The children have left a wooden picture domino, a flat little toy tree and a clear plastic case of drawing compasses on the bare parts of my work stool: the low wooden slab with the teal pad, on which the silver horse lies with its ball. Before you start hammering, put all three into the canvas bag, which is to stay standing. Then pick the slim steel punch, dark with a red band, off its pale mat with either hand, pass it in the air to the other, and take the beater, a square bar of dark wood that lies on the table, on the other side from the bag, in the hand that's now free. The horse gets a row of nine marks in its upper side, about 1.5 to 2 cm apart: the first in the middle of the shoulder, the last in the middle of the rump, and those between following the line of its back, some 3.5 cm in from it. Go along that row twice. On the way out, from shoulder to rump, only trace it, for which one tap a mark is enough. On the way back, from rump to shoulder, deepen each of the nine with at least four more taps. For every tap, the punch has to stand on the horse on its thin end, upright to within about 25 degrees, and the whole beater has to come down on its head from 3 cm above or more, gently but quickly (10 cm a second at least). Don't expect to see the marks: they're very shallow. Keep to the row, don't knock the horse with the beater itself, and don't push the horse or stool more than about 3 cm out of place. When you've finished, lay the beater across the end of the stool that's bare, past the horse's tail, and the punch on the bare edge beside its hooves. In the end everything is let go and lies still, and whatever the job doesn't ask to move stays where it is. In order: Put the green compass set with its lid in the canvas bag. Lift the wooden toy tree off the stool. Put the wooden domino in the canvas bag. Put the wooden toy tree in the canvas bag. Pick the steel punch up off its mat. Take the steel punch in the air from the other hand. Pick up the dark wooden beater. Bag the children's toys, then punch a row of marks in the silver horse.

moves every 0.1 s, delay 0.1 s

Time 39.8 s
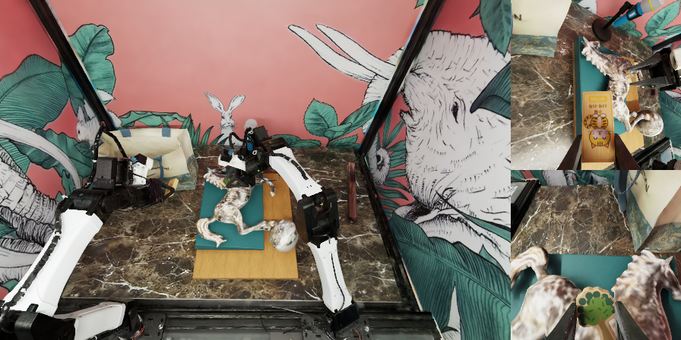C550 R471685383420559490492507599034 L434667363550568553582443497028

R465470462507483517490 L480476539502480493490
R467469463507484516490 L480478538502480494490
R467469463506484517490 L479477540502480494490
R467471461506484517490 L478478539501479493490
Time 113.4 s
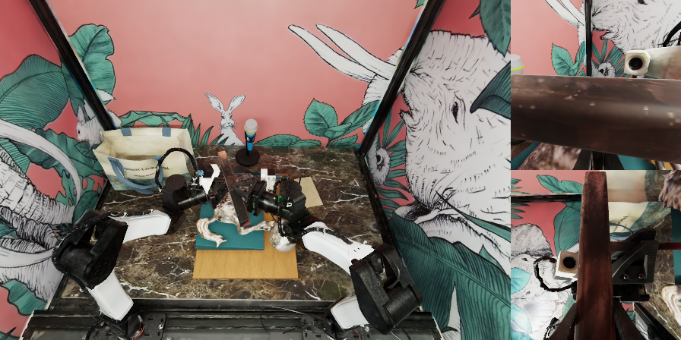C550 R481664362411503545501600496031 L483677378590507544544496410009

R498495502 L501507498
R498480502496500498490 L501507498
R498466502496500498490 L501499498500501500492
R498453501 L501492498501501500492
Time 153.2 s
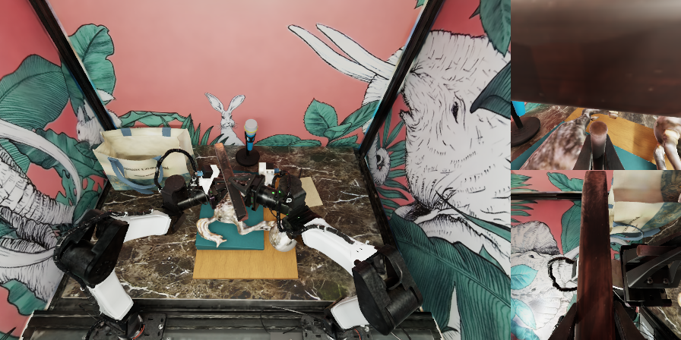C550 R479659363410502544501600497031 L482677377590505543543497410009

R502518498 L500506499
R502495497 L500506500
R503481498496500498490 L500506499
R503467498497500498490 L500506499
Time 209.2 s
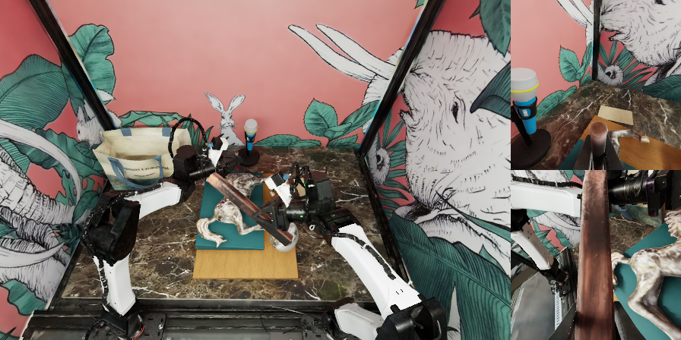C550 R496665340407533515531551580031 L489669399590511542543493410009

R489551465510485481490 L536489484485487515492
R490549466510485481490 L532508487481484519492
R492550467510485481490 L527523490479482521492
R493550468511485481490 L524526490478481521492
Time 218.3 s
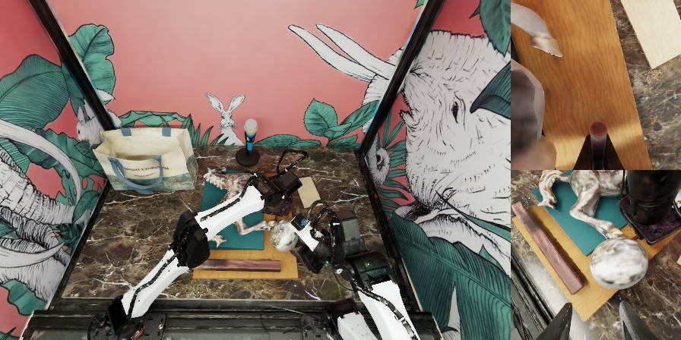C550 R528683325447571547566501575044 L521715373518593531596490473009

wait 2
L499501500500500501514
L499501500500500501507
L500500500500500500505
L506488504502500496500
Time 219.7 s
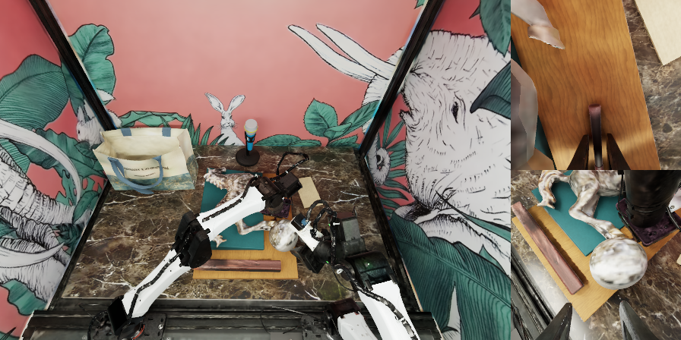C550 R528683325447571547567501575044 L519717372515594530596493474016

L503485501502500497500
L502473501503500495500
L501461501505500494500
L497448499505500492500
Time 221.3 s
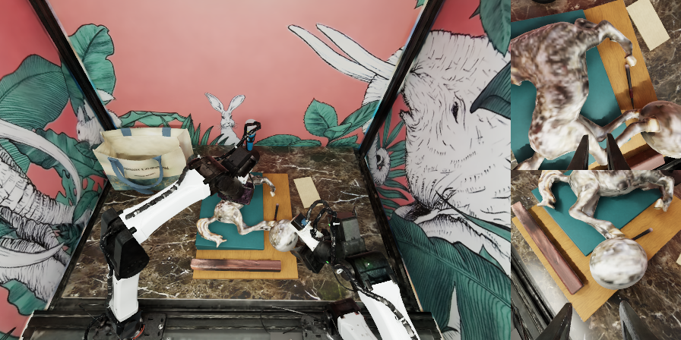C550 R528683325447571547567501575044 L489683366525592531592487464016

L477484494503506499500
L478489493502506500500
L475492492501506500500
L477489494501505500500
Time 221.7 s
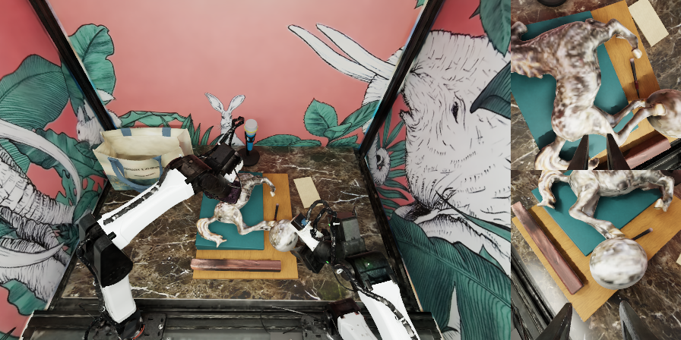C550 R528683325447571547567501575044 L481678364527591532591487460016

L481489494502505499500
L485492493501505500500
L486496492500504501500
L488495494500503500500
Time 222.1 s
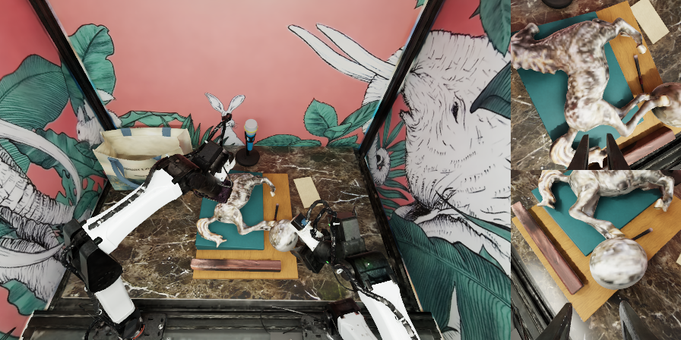C550 R528683325447571547567501575044 L476676364528590532590487458016

L487496494
L486496493500503500500
L487495493501503500500
L490497494
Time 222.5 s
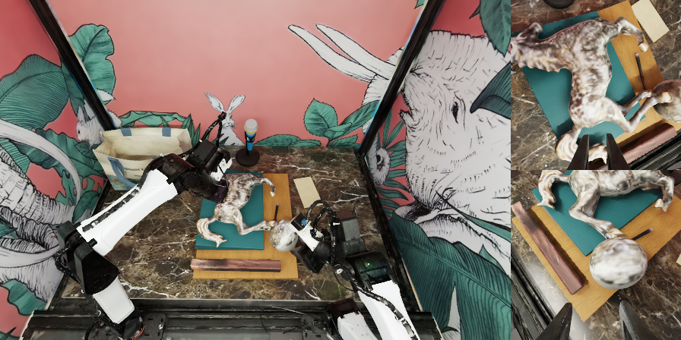C550 R528683325447571547567501575044 L473675363529590532589487457016

L493497495
L495498496
L496499497
L496499497
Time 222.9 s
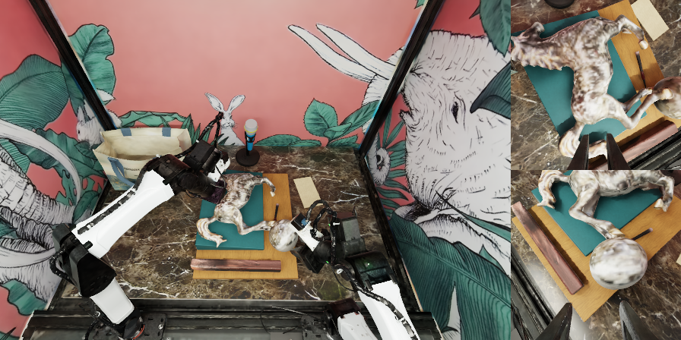C550 R528683325447571547567501575044 L472674362529590532589487456016

L496499497
L497498498
L498497499
hold
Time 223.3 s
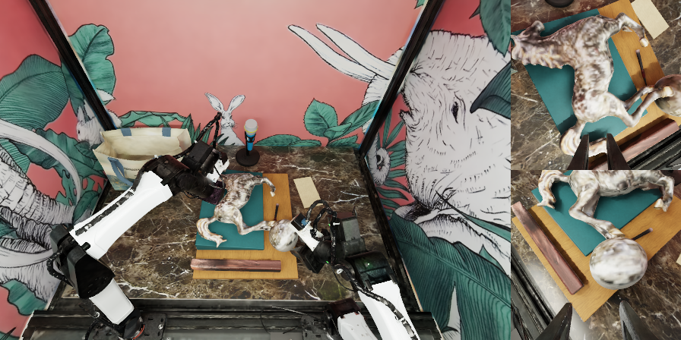C550 R528683325447571547567501575044 L471674362529590532588487455016

hold
hold
hold
hold
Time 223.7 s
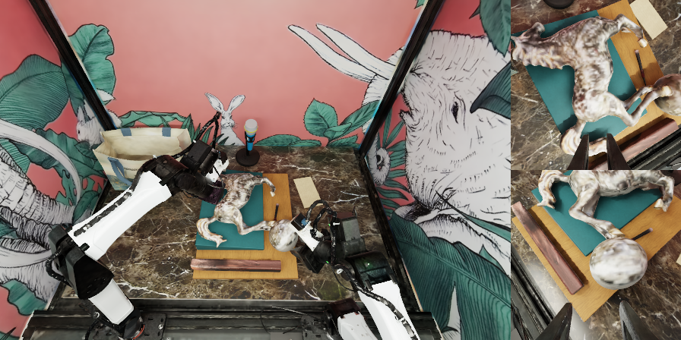C550 R528683325447571547567501575044 L471674362530590532588487455016

hold
hold
hold
hold
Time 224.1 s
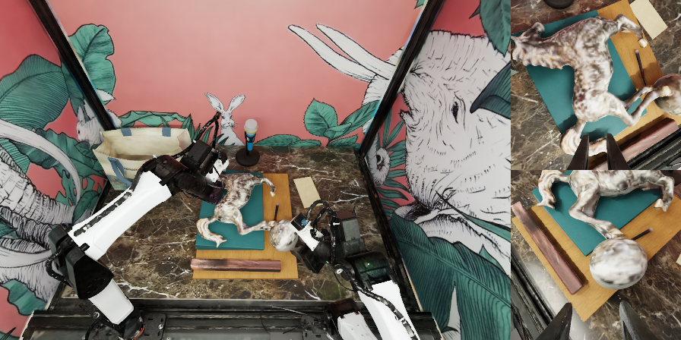C550 R528683325447571547567501575044 L471674362530590532588487455016

hold
hold
hold
hold
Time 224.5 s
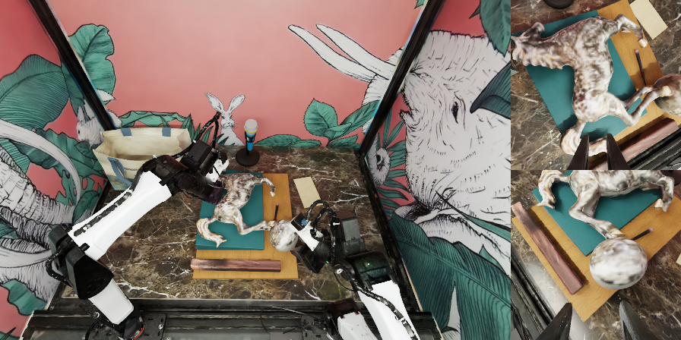C550 R528683325447571547567501575044 L471674362530590532588487455016

hold
hold
hold
hold
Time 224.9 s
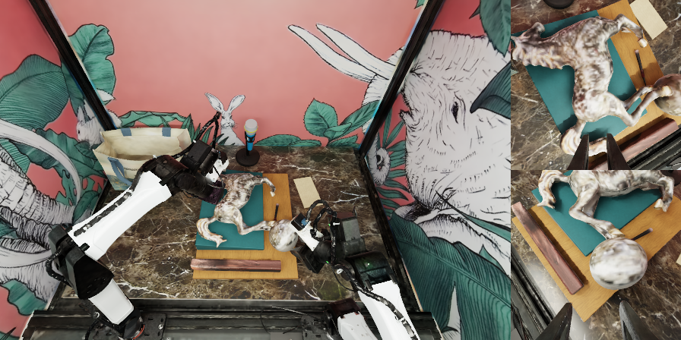C550 R528683325447571547567501575044 L471674362530590532588487455016

done
